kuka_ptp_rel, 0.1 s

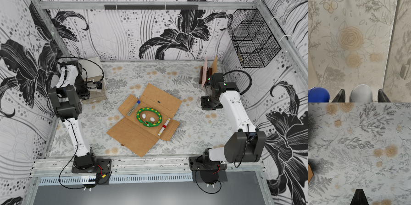R joints -1 80 70 -70 0 0, 264 -310 153, 17 0 -98, 0 -100 0, 0. L joints 12 130 111 -81 2 88, 394 387 69, -14 -4 -99, -96 -25 14, 41. Camera -151 1 936, 50 -3 -87, -3 -100 2

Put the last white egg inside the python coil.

L: PTP_REL {A1 0.06, A2 0.10, A3 0.04, A4 -0.11, A5 0.07, A6 -0.10}
L: GRIP(40.1)
